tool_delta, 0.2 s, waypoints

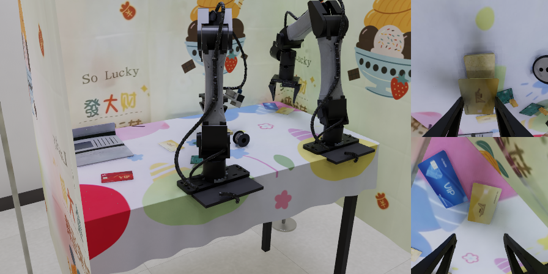R 310 464 1564, -1 100 6, 94 3 -33, 77. L 27 472 1329, 0 100 -4, 41 -4 -91, 52. Camera 523, 0 37 93, 100 0 0

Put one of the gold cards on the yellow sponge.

R505500507498496514499 L513506489502502493495
